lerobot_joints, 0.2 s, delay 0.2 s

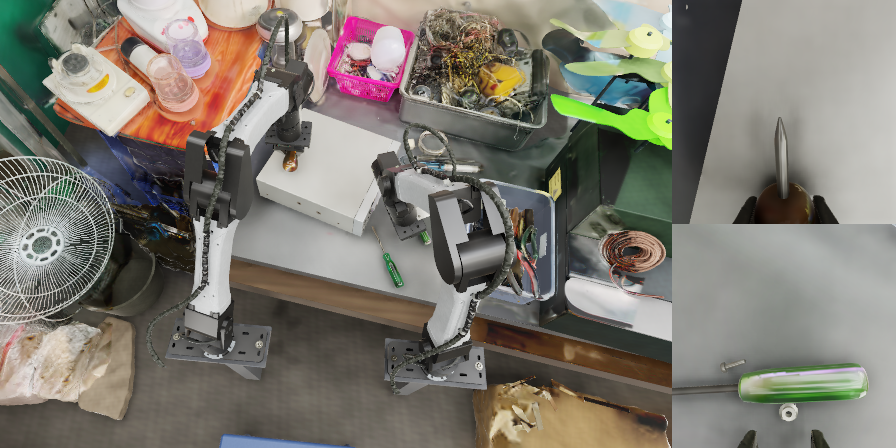R joints 20 105 61 -46 20 87, 309 -176 26, 12 -32 -94, -92 -39 1, 29. L joints -14 126 113 -69 -3 -14, 452 131 105, 15 2 -99, 1 -100 -1, 31. Camera -156 -18 884, 47 3 -88, 9 -100 2
{"right_j1.pos": 20.4, "right_j2.pos": 105.2, "right_j3.pos": 61.5, "right_j4.pos": -46.2, "right_j5.pos": 20.1, "right_j6.pos": 87.5, "right_grip.pos": 31, "left_j1.pos": -13.5, "left_j2.pos": 126.5, "left_j3.pos": 113.5, "left_j4.pos": -68.9, "left_j5.pos": -3.0, "left_j6.pos": -13.6, "left_grip.pos": 33}

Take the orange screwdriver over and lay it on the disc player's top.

{"right_j1.pos": 19.7, "right_j2.pos": 106.3, "right_j3.pos": 59.5, "right_j4.pos": -42.7, "right_j5.pos": 19.9, "right_j6.pos": 86.7, "right_grip.pos": 30, "left_j1.pos": -13.5, "left_j2.pos": 125.8, "left_j3.pos": 111.6, "left_j4.pos": -65.7, "left_j5.pos": -2.7, "left_j6.pos": -13.6, "left_grip.pos": 21}
